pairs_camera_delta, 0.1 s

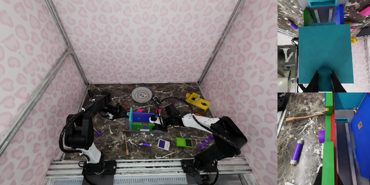R 104 246 842, -75 46 48, 1 -72 69, 10. L -77 152 810, 86 36 35, 6 -76 65, 22. Camera 874, 0 -66 -75

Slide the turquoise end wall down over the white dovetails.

R: position x=+2 y=+5 z=+2 rotation rx=-1.0 ry=+0.9 rz=-0.5 grip=-10 | L: position x=+1 y=+10 z=+19 rotation rx=+1.0 ry=-0.2 rz=+0.0 grip=-22
